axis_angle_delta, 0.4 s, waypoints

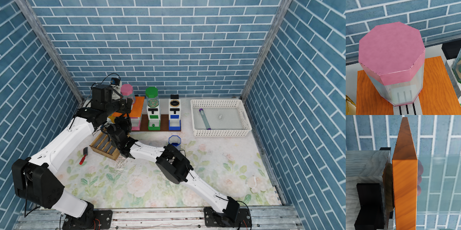R 466 176 176, 100 -7 0, 0 1 100, 6. L 462 179 282, 86 -14 -50, -20 -98 -6, 91. Camera -120 -62 867, 64 -1 -77, -1 -100 0

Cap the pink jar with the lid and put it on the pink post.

right position: 0.4 -0.2 -0.3; rotation: 0.74 -0.28 -0.61 0.3; gripper: 0.0
left position: 1.7 -0.3 0.1; rotation: -0.39 0.24 0.89 7.5; gripper: 9.2
